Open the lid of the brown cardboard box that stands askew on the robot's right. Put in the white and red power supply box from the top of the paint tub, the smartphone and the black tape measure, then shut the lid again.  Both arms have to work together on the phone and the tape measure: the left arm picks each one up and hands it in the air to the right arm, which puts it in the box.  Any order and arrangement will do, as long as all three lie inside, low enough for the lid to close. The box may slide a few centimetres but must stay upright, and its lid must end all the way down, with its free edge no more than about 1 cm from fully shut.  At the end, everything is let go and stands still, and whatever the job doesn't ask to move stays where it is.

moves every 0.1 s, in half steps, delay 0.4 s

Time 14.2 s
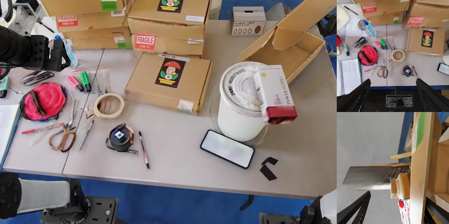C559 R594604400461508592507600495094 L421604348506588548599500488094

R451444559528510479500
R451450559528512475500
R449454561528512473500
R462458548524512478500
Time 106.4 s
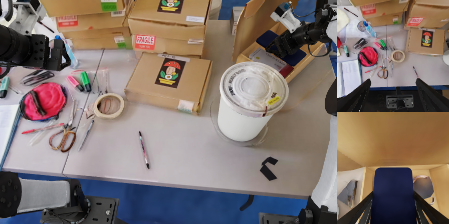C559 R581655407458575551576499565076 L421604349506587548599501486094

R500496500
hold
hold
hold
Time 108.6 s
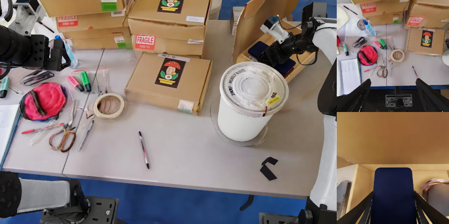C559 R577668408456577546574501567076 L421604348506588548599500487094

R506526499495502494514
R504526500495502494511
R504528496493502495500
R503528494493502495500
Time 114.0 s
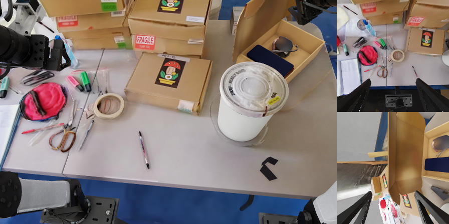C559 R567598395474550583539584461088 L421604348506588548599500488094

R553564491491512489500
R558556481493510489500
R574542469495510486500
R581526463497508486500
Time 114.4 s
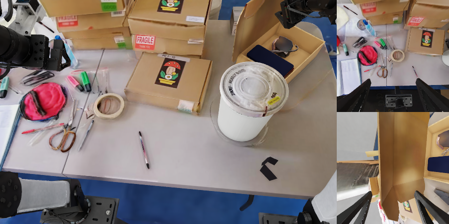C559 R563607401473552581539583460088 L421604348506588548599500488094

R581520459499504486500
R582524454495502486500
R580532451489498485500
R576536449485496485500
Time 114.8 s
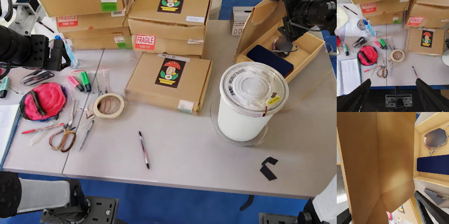C559 R569618398476558578540579454089 L421604348506588548599500488094

R571548445479496486500
R567558442477494486500
R565564440475494486500
R561576442473494486500
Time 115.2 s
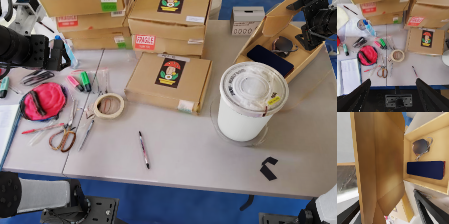C559 R581621392477560576543577452089 L421604348506588548599500488094

R557586445471494487500
R552594449469494487500
R548606451467494487500
R546620454463494487500
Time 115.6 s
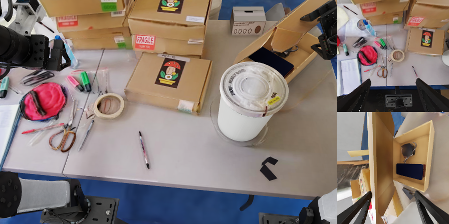C559 R592626386478566571548571449089 L421604348506588548599500488094

R544626454461494489500
R540630458461496488500
R537630461461496488500
R533620463465498487500
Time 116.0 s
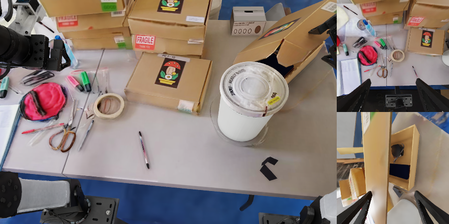C559 R599634380479573565553565445089 L421604348506588548599500488094

R527620467467498487500
R525620468469500487500
R524616474473500486500
R520610480477502486500
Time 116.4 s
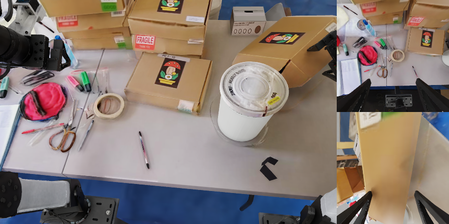C559 R604650377479582554558555440089 L421604348506588548599500488094

R519596484481502488500
R519582486483502488500
R517562488485502489500
R515548487487502491500
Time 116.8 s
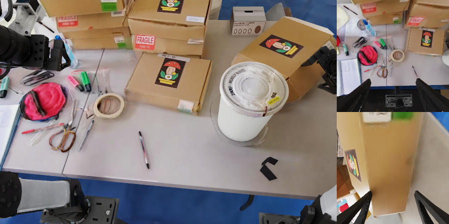C559 R605662374480587545560548436089 L421604348506588548599500488094

R518520480487504491500
R522492474485504491500
R531450461485504491500
R536412451487504491500
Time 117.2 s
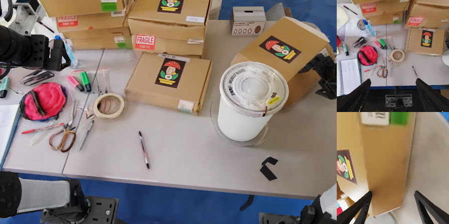C559 R606668374481588543561545435089 L421604348506588548599500488094

R545396424489504491500
R551394397491504491500
R539426400489502493500
R523462420488500497500
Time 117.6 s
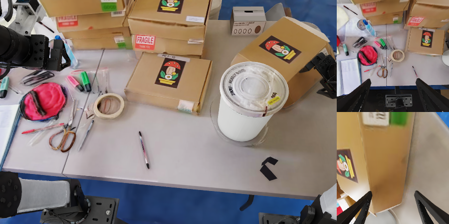C559 R607665373481589541562544434089 L421604348506588548599500488094

R507494441486498499500
R498508452484496501500
R500506456486498499500
R502502456488498499500
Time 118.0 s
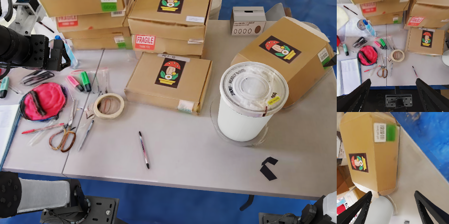C559 R616649363486589544561543433089 L421604348506588548599500488094

R506498455490500499500
R506496455490502499500
R503498462490502499500
R499500468490502499500
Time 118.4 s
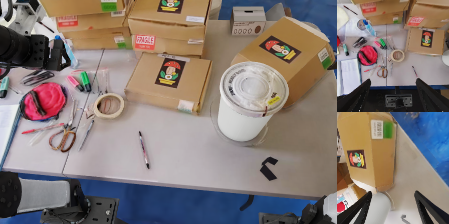C559 R616648360484590542562542434089 L421604348506588548599500488094

R497504470490502499500
R499504472490502499500
R499504472490502499500
R500502474492502499500
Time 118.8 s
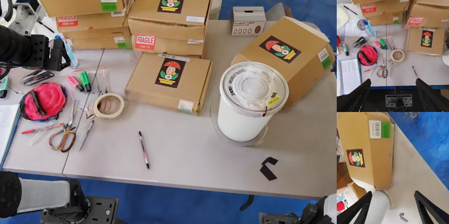C559 R617647358484590541562542434089 L421604348506588548599500488094

R500502474492502499500
R500502474492502499500
R502502474492502499500
R502502474492502497500
R502502478492502497500
R500502480492502497500
R500504482492502499500
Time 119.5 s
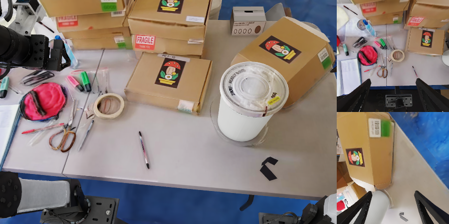C559 R617648357484590541562542434089 L421604348506588548599500488094

R502504482492502499500
R502504482492502497500
R502504482492502497500
R503504484492502497500
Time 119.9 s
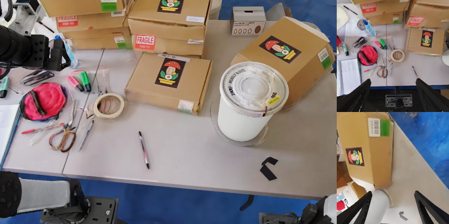C559 R616647356484590541562541434089 L421604348506588548599500488094

R503504484492502497500
R503504484492502497500
R503504484492502497500
R503504484494502497500
R503502486494502497500
R503502488
R501502492
R501502492
R501502492
R501502492
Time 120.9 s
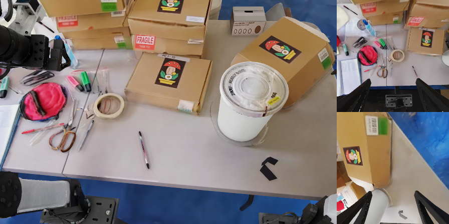C559 R616648355484591539562540433089 L421604348506588548599500488094

R501500494
R501500494
R501500494
R502500496
R502500496
R502500496
R502500496
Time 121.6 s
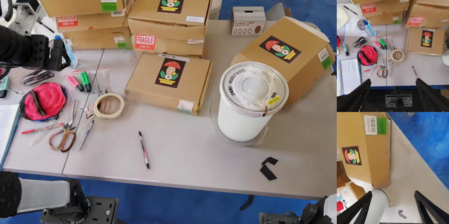C559 R617648355485591538562539432089 L421604348506588548599500488094

R502500496
R502500496
hold
hold
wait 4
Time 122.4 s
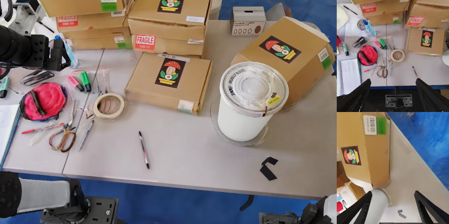C559 R617648354485591538562538432089 L421604348506588548599500488094

hold
hold
hold
hold
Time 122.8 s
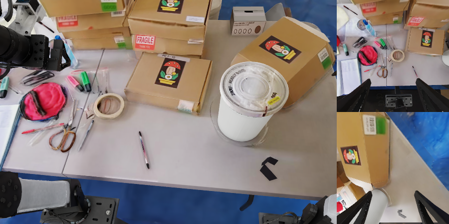C559 R617648354485591538562538432089 L421604348506588548599500488094

hold
hold
hold
hold
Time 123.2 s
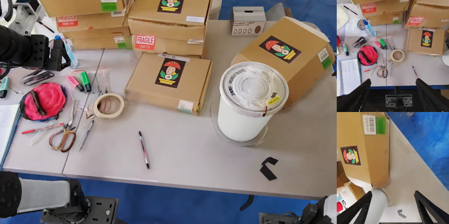C559 R617648354485591538562538432089 L421604348506588548599500488094

done
